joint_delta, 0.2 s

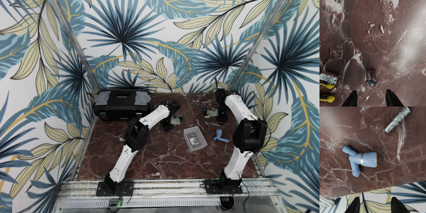R joints -1 112 100 -82 15 -70, 355 -357 142, -9 -25 -96, 94 -35 0, 38. L joints -40 136 121 -74 -1 34, 354 8 58, -1 1 -100, -97 -25 0, 37. Camera -91 64 896, 61 -2 -79, -2 -100 1

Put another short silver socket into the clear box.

R500500500500500500501 L500495483520499500499
